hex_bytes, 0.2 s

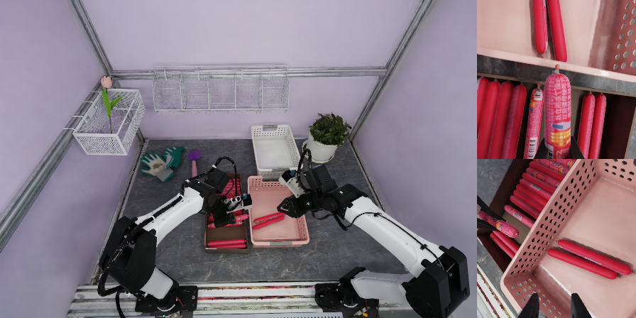R 154 709 363, -61 76 21, 71 41 57, 28. L -22 775 346, 46 89 0, 21 -11 -97, 16. Camera 870, 0 77 64, 100 0 0

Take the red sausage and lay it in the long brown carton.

8058827D183D74F643B477D982580387676D905E3A
